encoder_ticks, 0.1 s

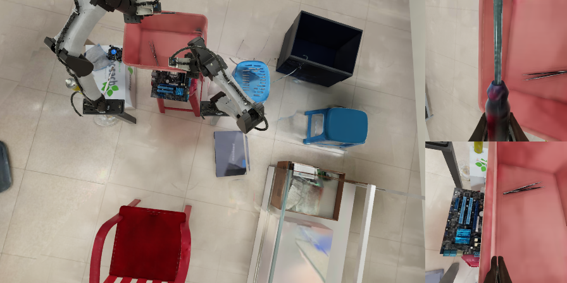R joints 37 49 46 -51 -21 -48, 149 -122 193, 22 62 -75, 97 -6 24, 3. L joints -43 110 129 -83 -7 50, 326 37 300, 40 -20 -89, -91 -2 -41, 22. Camera -250 -202 1093, 6 -7 -100, 0 -100 7
2469,2607,2575,1471,1808,1507,3,1562,3296,3514,1100,1966,2619,22

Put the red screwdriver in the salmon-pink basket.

2468,2607,2578,1506,1732,1501,0,1566,3283,3503,1086,1929,2622,0
